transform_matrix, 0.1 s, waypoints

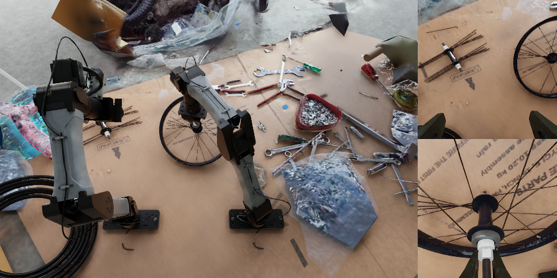R 352 -1 128, -3 -3 -100, -23 -97 4, 17. L 272 268 306, 46 -2 -89, -2 -100 1, 92. Camera -159 -39 926, 48 -2 -88, -1 -100 1
right matrix: 0.973 -0.227 -0.034 0.352 -0.228 -0.973 -0.034 -0.001 -0.025 0.041 -0.999 0.128; gripper: 0.017
left matrix: 0.888 -0.021 0.459 0.272 -0.012 -1.000 -0.023 0.268 0.459 0.015 -0.888 0.306; gripper: 0.092

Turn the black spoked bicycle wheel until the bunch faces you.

right matrix: 0.975 -0.224 0.000 0.357 -0.224 -0.975 -0.010 0.004 0.002 0.010 -1.000 0.148; gripper: 0.000
left matrix: 0.888 -0.021 0.459 0.272 -0.012 -1.000 -0.023 0.268 0.460 0.014 -0.888 0.306
